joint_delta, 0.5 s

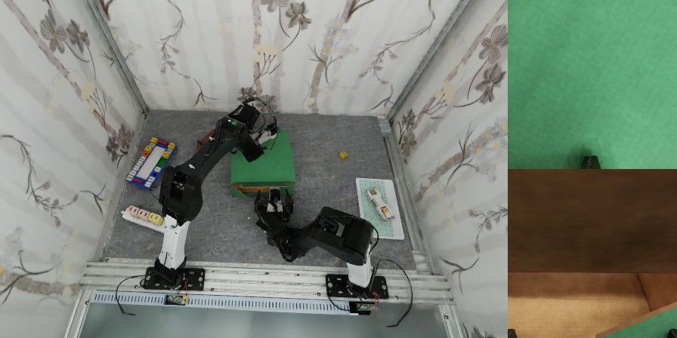R joints 65 113 36 59 60 15, 296 -21 81, 98 5 -17, 5 -100 2, 94. L joints -28 121 114 -59 13 27, 428 43 140, 23 -35 -91, -85 -53 -1, 0. Camera -122 33 974, 50 2 -86, 4 -100 0

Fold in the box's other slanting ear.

R535464557327501572499 L498520490470498503500
